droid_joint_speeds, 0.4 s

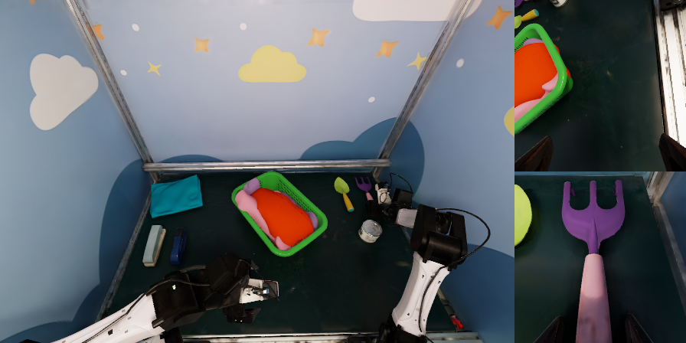R joints -23 129 76 10 -17 -15, 524 -476 14, 75 0 -66, -1 -100 -1, 51. L joints -61 53 51 -47 2 34, 122 70 207, 28 -58 -76, -94 -1 -34, 96. Camera -74 61 849, 70 -1 -71, -2 -100 -1

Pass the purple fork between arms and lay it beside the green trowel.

[-0.02, -0.28, 0.02, -0.32, -0.01, -0.01, 0.47, 0.00, 0.00, 0.00, 0.00, 0.00, 0.00, 0.03]
